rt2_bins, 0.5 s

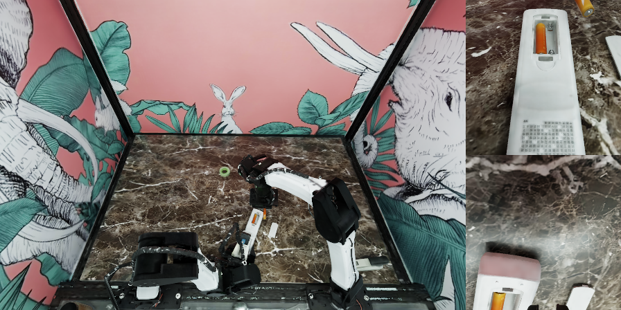R 295 -83 63, 0 -15 -99, -11 -98 15, 9. L 162 -7 15, 80 -34 -50, -38 -93 2, 48. Camera -128 47 889, 64 0 -77, 1 -100 1

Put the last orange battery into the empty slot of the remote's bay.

0 126 133 118 132 122 98 243 128 128 128 128 128 128 162
